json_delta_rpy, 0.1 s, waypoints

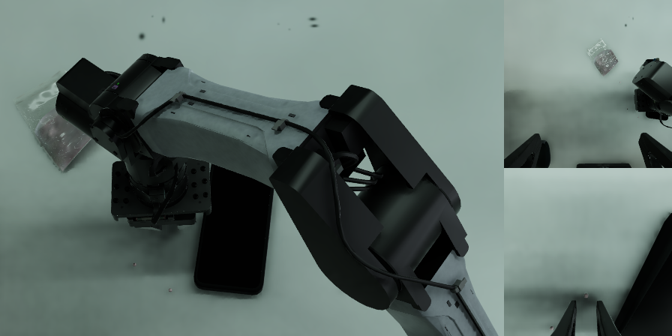R 280 91 18, -2 0 -100, 1 -100 0, 21. L 267 273 306, 45 1 -89, -1 -100 -2, 95. Camera -83 17 823, 47 -3 -88, -6 -100 0

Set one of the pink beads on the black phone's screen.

{"right": {"position": {"x": 0.1, "y": 0.1, "z": -12.7}, "rotation": {"roll": -0.3, "pitch": 0.0, "yaw": -0.3}}}
